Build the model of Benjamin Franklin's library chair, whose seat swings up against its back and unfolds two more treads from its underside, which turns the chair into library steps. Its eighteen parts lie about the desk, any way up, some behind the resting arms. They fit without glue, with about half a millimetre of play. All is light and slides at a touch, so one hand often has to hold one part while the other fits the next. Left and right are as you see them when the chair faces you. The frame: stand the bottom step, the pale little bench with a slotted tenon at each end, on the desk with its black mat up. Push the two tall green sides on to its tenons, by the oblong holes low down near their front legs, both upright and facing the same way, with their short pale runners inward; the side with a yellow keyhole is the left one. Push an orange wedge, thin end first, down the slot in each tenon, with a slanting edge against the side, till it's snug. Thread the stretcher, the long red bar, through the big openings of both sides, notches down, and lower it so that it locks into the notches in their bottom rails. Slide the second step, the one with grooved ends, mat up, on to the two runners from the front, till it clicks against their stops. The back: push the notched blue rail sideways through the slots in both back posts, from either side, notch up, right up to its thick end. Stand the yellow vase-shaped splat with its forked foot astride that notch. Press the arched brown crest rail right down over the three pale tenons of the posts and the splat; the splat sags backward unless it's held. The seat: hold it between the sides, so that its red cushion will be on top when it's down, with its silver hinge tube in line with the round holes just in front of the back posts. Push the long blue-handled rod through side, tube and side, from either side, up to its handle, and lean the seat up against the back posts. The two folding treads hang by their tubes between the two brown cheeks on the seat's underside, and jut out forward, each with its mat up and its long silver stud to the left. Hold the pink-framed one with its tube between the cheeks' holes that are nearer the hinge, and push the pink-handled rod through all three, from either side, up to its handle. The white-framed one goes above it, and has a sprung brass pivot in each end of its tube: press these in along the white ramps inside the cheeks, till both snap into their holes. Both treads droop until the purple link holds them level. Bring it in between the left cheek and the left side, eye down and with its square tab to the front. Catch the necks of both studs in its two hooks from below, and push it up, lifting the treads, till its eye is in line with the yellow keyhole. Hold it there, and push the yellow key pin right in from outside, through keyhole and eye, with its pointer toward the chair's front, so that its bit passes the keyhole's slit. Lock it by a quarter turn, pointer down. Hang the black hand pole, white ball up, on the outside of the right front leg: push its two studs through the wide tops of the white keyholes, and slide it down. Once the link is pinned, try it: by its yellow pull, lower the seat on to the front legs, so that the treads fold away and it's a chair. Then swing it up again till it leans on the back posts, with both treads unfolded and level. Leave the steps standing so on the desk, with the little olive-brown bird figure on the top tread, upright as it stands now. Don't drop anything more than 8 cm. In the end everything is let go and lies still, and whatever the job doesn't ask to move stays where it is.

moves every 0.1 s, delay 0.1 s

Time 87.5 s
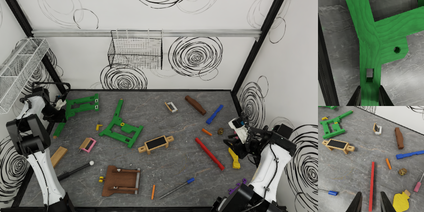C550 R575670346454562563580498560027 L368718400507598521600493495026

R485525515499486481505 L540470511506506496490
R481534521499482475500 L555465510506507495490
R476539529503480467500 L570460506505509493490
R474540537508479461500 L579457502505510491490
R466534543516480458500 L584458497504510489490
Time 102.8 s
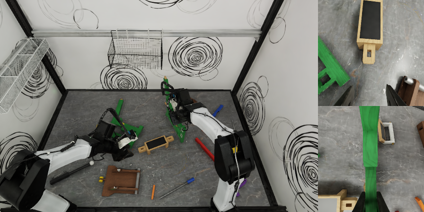C550 R524694391485586549592494539014 L472709352562576522542492410049

R495500496497501502490 L514503512508502497500
R497500496497501501490 L508505508505501498500
R497500496 L504502505504500499500
R497500496 L503501504503500499500
R497500496 L502503502
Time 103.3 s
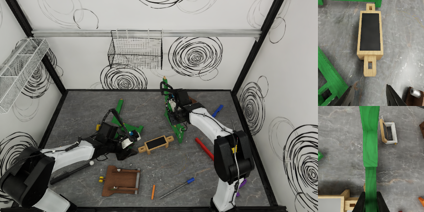C550 R523694390484586549592495538014 L476709355565572526540497408049

R497500496 L502504501
R498500497 L502504501
R498499498 L502504501
R499499499 L501504501
L501504501
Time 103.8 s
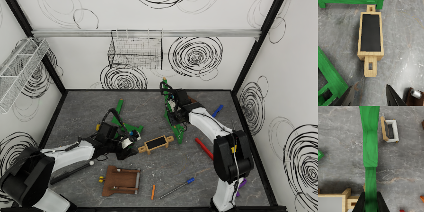C550 R523695390484587547593496538014 L476709355565571526540497408049

L501504501
R499498500 L502504500
L502504500
L501504500
L501505499
L501505499
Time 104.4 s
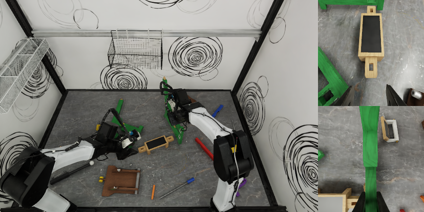C550 R523695390484587547593496538014 L476709355565571527540498408049

L501505499
L500505499
L500505499
L500505499
L500505499
L500505499
L500505499
L500504500
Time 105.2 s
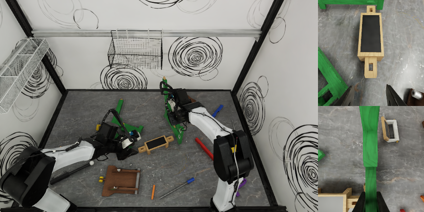C550 R523694390484587547592497538014 L476710355565571526539498408049

hold
hold
hold
hold
L502503501
L504505502
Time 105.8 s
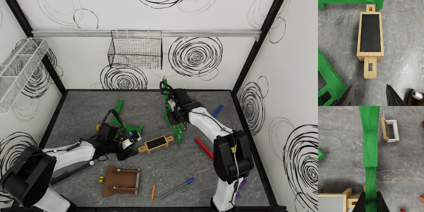C550 R523694390484587547592497538014 L476710355566571526539498408049

L506508503
L507509504
L508508506
L508506507
L507503507
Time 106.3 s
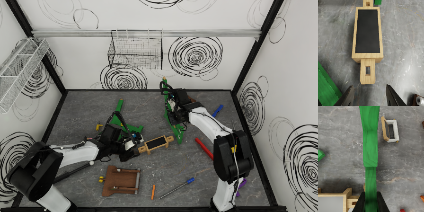C550 R523694390484587547592497538014 L479714355565572525538498407049

L507502508
L507501508
L507500508
L507499508
L507497509
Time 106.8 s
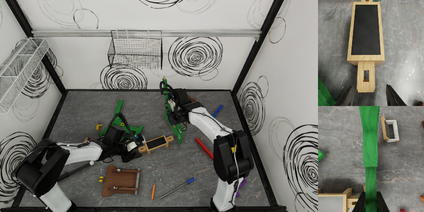C550 R523694390484587547592497538014 L480718355565572525538497408049

L505496508
L504494509
L504493509
L504493508
L503493508
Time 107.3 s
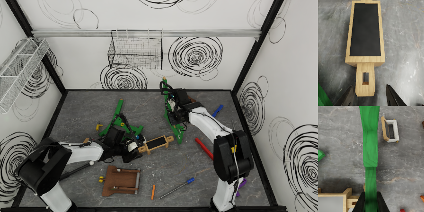C550 R523694390484587547592497538014 L481719355565572525538497408049

L503493508
L503493508
L503493507
L503493508
L503493508
L503493508
L503493508
L503493508
L503494506
L502496504
hold
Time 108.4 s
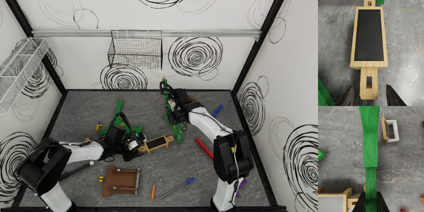C550 R523694390484587547592497538014 L482717357565571526539498408049

hold
L500500501500500500470
L500500500500500500470
L500500500500500500483
L500500500500500500495
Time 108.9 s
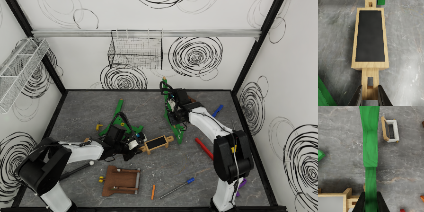C550 R523694390484587547592497538014 L482717357565571527539498408024

L500500500500500500495
L500500500500500500495
L500500500500500500505
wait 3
R499502500
R498504499
R497507499
R496510499
R497511499
R499513498499500500490
R501512497
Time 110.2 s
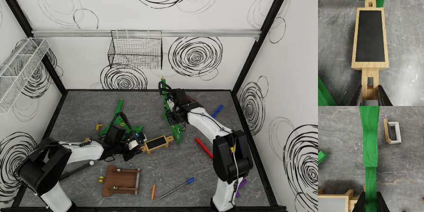C550 R521695390483586547592497539014 L482717357565571527539498408024

R502511497
R502510498
R502510498
R502510497
R502509497
R502509497
R502509497
R502509497
R502509497
R502509497
R502508497
